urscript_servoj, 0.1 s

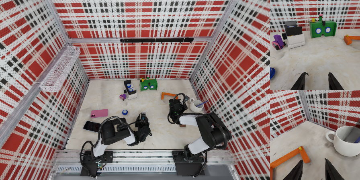R joints 18 90 30 30 55 36, 374 -333 121, 72 -63 -29, -69 -71 -16, 36. L joints -70 117 37 62 -65 -15, 272 -5 86, 99 -9 -14, -9 -100 -2, 41. Camera -122 51 885, 63 0 -77, 0 -100 0
servoj([0.3059, 1.5739, 0.5287, 0.5275, 0.9531, 0.6205]) # right
rq_move(161) # right
servoj([-1.2288, 2.0391, 0.6476, 1.0901, -1.1264, -0.2549]) # left
rq_move(145) # left

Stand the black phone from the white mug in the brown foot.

servoj([0.1666, 1.4664, 0.4445, 0.4532, 1.0451, 0.7521]) # right
rq_move(164) # right
